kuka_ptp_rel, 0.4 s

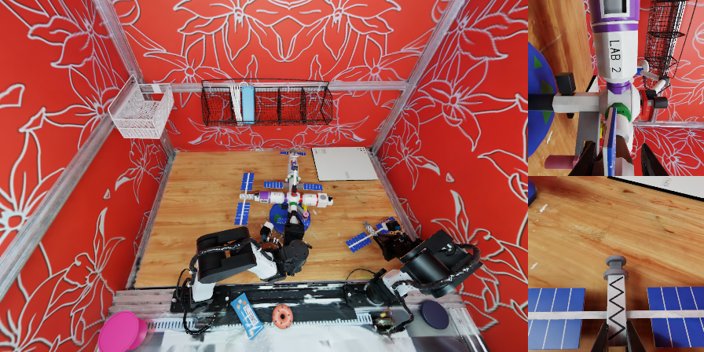R joints -61 77 20 -26 -56 -85, 201 -383 39, 78 32 -54, 41 -91 4, 16. L joints -76 108 40 63 -69 -94, 241 -30 155, 99 -13 -4, 3 -2 100, 39. Camera -148 96 863, 64 -2 -77, -3 -100 1

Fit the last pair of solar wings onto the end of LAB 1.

R: PTP_REL {A1 1.09, A2 -2.43, A3 1.53, A4 -1.89, A5 -0.38, A6 -0.43}
R: GRIP(0.0)
L: PTP_REL {A1 -4.89, A2 -1.83, A3 -1.81, A4 -1.60, A5 -4.93, A6 -1.33}
